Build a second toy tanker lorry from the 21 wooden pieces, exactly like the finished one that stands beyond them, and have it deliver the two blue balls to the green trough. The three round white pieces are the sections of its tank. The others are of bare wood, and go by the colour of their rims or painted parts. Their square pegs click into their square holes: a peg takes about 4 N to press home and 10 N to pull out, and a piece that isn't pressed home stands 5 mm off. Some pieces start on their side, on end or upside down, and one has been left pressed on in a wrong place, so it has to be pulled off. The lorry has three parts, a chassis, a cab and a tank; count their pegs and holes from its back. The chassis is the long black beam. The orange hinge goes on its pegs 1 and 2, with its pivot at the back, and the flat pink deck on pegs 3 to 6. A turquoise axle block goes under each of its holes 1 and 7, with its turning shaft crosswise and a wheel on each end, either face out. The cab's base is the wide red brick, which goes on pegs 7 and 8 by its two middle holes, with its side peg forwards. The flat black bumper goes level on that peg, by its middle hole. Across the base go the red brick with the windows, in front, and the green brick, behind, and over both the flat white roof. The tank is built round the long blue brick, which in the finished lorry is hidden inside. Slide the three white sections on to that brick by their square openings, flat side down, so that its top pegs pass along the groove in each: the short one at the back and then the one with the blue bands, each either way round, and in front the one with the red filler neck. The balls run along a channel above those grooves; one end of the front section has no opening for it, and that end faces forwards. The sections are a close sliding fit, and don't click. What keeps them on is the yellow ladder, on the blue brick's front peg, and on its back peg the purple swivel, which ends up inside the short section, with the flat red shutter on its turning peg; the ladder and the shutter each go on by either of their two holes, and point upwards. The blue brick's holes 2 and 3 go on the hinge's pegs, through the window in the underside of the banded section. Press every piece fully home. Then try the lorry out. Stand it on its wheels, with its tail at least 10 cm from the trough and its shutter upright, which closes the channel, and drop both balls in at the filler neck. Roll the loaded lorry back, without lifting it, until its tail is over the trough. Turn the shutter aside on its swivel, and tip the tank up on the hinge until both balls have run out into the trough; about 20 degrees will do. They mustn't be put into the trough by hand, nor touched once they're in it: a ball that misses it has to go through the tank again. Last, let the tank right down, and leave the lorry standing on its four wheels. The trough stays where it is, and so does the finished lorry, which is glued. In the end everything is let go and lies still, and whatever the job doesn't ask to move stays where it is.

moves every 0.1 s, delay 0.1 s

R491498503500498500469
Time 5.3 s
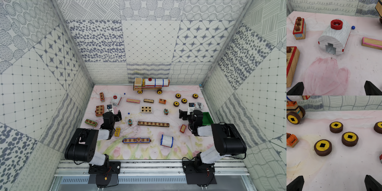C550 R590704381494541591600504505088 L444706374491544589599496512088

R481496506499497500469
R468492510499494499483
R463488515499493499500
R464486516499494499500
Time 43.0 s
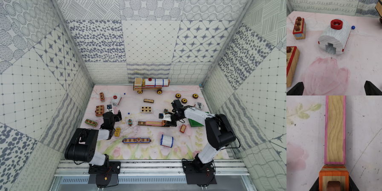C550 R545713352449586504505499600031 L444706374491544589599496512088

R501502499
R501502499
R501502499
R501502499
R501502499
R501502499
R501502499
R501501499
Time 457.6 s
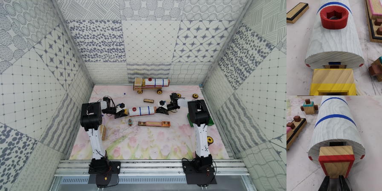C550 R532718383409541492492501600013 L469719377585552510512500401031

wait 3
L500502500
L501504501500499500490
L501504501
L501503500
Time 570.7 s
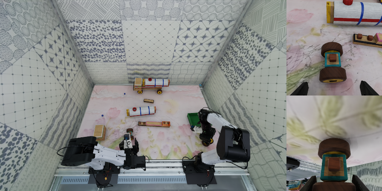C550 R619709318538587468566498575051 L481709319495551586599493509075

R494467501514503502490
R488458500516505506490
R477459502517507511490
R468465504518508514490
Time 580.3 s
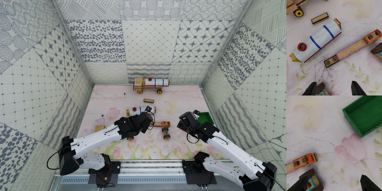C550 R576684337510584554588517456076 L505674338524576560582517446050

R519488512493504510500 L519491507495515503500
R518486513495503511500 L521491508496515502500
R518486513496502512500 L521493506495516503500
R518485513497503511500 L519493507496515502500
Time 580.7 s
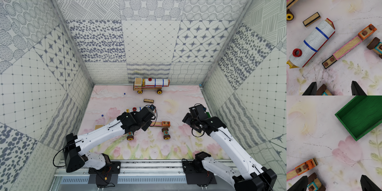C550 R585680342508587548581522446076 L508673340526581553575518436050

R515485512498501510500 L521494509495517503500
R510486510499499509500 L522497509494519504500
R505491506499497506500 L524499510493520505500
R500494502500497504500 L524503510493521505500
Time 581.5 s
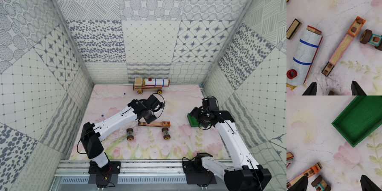C550 R592675347501589545575529440076 L517676348526591533548517414050

R499497501 L521519506492522504500
R499497500 L520523507492522504500
R500497500 L520528507492522504500
R500498500 L519532507492521504500
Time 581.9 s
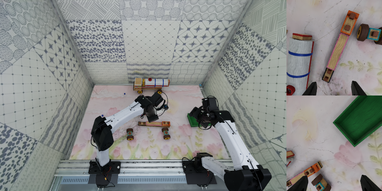C550 R592675347499589545576530442076 L522685351522596518527512404050

R501498500 L518536506493520504500
L517539505493519503500
L514530503495515501500
L514526503495513499500
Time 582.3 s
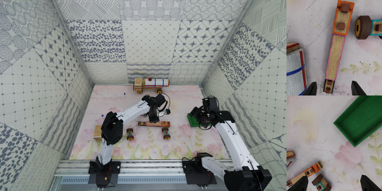C550 R592675347499589546576530442076 L524696352517598508512506401050

L514522503497511498500
L514521504497510497500
L514520504497508497500
L513516504497506496500
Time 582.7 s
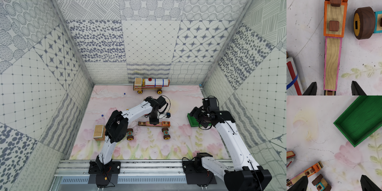C550 R592675347499589546576530442076 L525705352513599503500503400050

L512513504498505496500
L511511505498504495500
L511510505498503495500
L510512504498502496500
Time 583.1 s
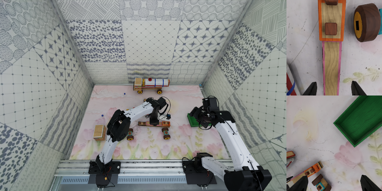C550 R592675347500589546576530442076 L526708352513599502497502400050

L509513503498502496500
L509514502498502497500
L508513501497502497500
L506512500497502497500
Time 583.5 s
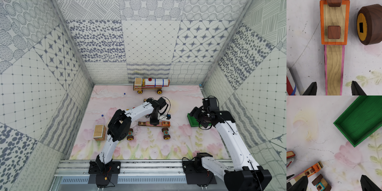C550 R592675347500589546576530442076 L527710353513599502496502400050

L506509500497502497500
L506507500497501497500
L506506500497501497500
L506506500497501497500
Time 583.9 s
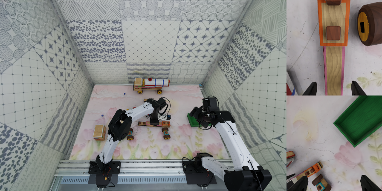C550 R592675347500589546576530442076 L527711353513599501495502400050

L506505500498501497500
L505502501499500497500
L504499501
hold
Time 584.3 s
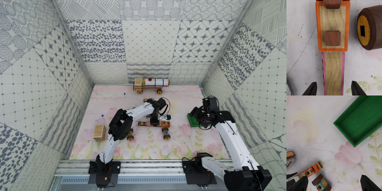C550 R592675347500589546576530442076 L528712353515599499495500400050

hold
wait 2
L500506500
L500511501
L500517500
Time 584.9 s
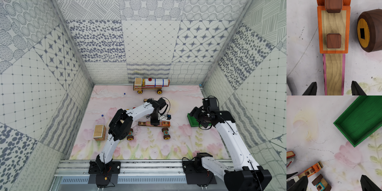C550 R592675347500589546576530442076 L529713354517599500495500400050

L499520499
L500518499
L501515499
L501511499
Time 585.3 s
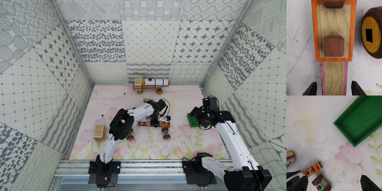C550 R592675347500589546576530442076 L529717353516599499495500400050

L500511498
L500512498
L500513498
L499511498
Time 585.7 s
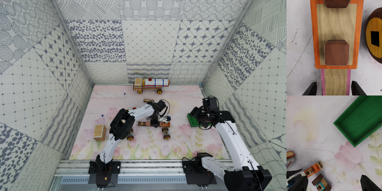C550 R592675347500589546576530442076 L529719354517599500495500400050

L499508497
L499506497
L499504497
L498504497
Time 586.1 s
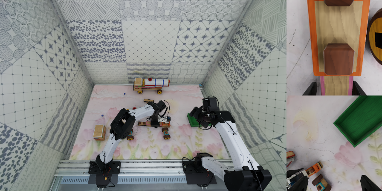C550 R592675347500589546576530442076 L530721354517599500495501400050

L498505497
L498504497
L499503498
hold
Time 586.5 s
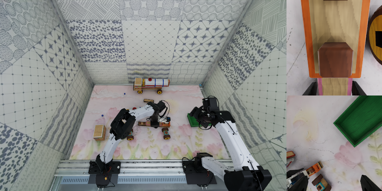C550 R592675347500589546576530442076 L529722353516599499495500400050

hold
hold
L499500500500500501460
L499500500500500501460
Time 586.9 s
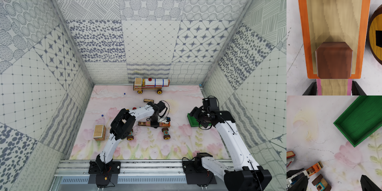C550 R592675347500589546576530442076 L529722353516599499495500400040

L499500500500500501469
L499500501500500501469
L499500501500500501469
hold
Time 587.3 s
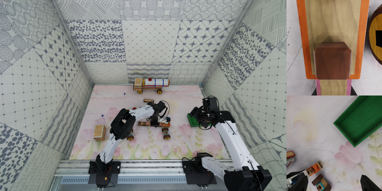C550 R592675347500589546576530442076 L529722353516599499495500400031

hold
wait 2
R491501496502498497500 L500491501502500499490
R483502493504495495500 L500482500503500497490
R473504488506492490500 L498468503503499497490
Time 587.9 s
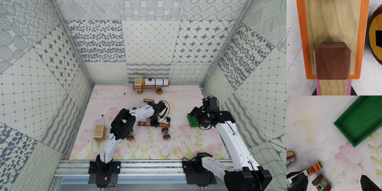C550 R591674347500588547577530444076 L529722353516599499495499400031

R471508486507492487500 L495454506503497497490
R481508491506496488500 L496451507503497497490
R487507494508498488500 L494441507504496495490
R489506495510498486500 L491434507504495494490
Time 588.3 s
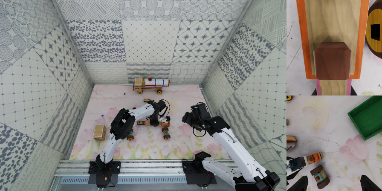C550 R579675341501585553588524459076 L527717354513599498496499400031

R489506495509498488500 L491439505503495494490
R488504495509497487500 L487438502503494494490
R489504497510497486500 L483440497502493495490
R490504497509497488500 L484448495502494496490
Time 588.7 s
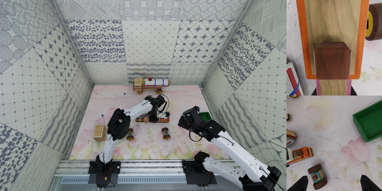C550 R573676338504581559594518469076 L524706355514599500501499400031

R490505497510497487500 L479448491502492495490
R490505497511496485500 L475449487503491495490
R491505497510497487500 L477456487502492495490
R491505497511496486500 L473464481502493496490
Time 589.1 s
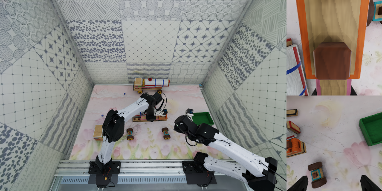C550 R565677334506574567598507484076 L517695352514599500508499400031

R490503497512495486500 L471475476501493496490
R492503497511496487500 L474482478501495496490
R491503497511495487500 L479489479503496495490
R490502497512495486500 L483497479504498494490
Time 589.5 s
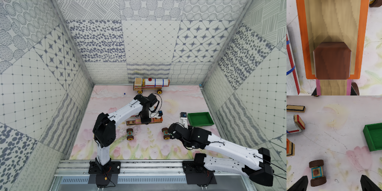C550 R561677332507568572600498492076 L509693345512599499513497401031

R492503497511495487500 L487500481504499494490
R490503496512494485500 L492506484505499493490
R490502496513493484500 L498512488506499492490
R492501497512494487500 L501509491506499492490
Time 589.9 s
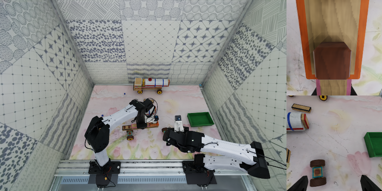C550 R554678330507560579599485502076 L501699336511599498514496401031

R492502496512493486500 L505507496506499493490
R490501496514491484500 L509504502507499492490
R484502493515488481500 L510505502506499492490
R482502493516486479500 L509506501505500492490
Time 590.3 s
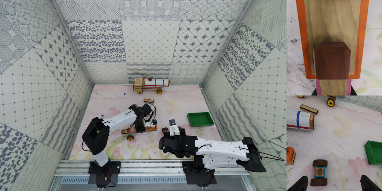C550 R549679327505552585595472512076 L500707334511599498515496401031

R483500494517486480500 L510499502505501492490
R482499494517486480500 L510494502505501493490
R481498493517485479500 L510490502505501493490
R480499492517485479500 L508489501504501494490
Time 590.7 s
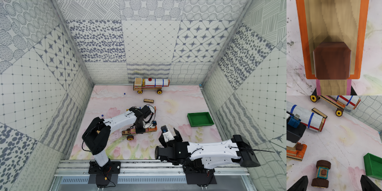C550 R542680324499541591586454522076 L501709335512599500515498401031

R480499492517485479500 L506490500503501494490
R480499492518485479500 L505490499503501495490
R479499491518484479500 L505490499503501495490
R477499491518484479500 L505491500502500496490
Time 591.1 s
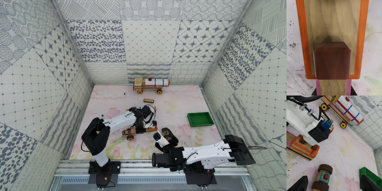C550 R535681321491532594573438528076 L501708335514599501515499401031

R475499490517484480500 L504495500
R474498489517485480500 L502499499
R472498488517485480500
R471498487517485481500
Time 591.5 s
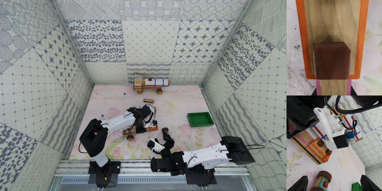C550 R528683317479523595554422531076 L502706335517599503515501401031

R471498487516485482500
R469497486516485483500
R468495485515485484500
R466496484514485484500
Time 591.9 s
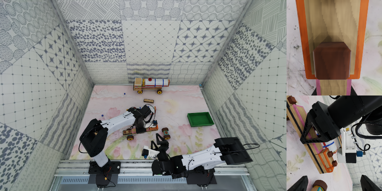C550 R520685313467515593532409526076 L503706335517598503515500401031

R465496482513484485500
R464498481512483485500
R474498485508487490500
R476498486507488492500
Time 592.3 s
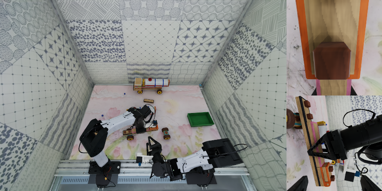C550 R510685309456510589511402517076 L503706335517598503515500401031

R476498486506489493500
R475500485505489493500
R476500485505490494500
R483499488503492498500
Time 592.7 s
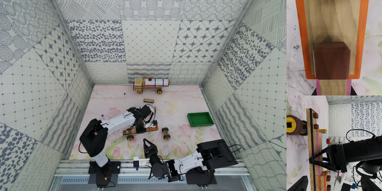C550 R505686306449509586500401511076 L503706335517598503515500401031

R485500489502494499500
R487500490501495499500
R486500490501495499500
R487501490501495499500
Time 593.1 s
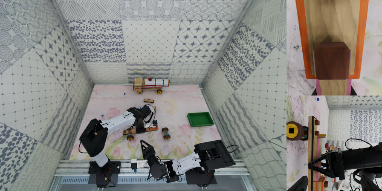C550 R501685305446509584496400508076 L503706335517598503515500401031

R488504490501495498500
R488504489501494498500
R490503491501495499500
R492502492500496500500
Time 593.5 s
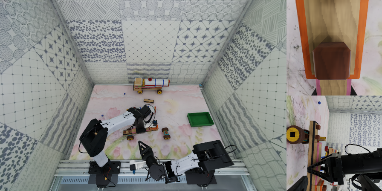C550 R498686303444509582492400506076 L503706335517598503515500401031

R494502493500497501500
R495501493499498502500
R496502494499498502500
R496502494499498502500
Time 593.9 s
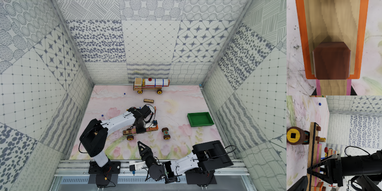C550 R498686303443509582491401505076 L503706335517598503515500401031

R497502495
R498500497
R498499499
hold
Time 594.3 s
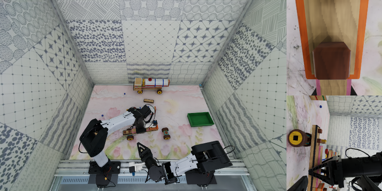C550 R497686302442509581491401505076 L503706335517598503515500401031

hold
hold
hold
hold
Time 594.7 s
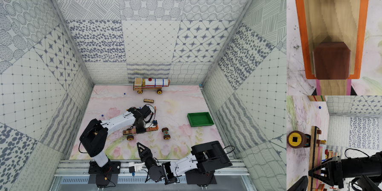C550 R497686302442509581493400506076 L503706335517598503515500401031

L500503501
L500505502500501501490
L500505502
L500506502
L500506502
L500506502
L500506502
L500506502
L500505502
L500503501
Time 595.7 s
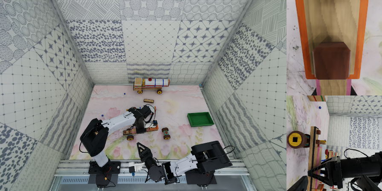C550 R497686302442509581493400506076 L503707335517599502515500401031

hold
hold
hold
L498500500
